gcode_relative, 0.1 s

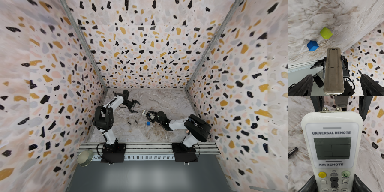R 280 7 115, 60 72 -34, 77 -43 47, 48. L 318 99 164, -6 -77 -63, 72 -48 51, 75. Camera -139 49 877, 66 -1 -75, -1 -100 0

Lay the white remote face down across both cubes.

T1 G91 G1 X-0.1 Y0.0 Z-0.3 A0.0 B0.1 C0.1 S5.1
T2 G91 G1 X-0.1 Y0.2 Z-0.6 A0.0 B0.0 C0.0 S73.4
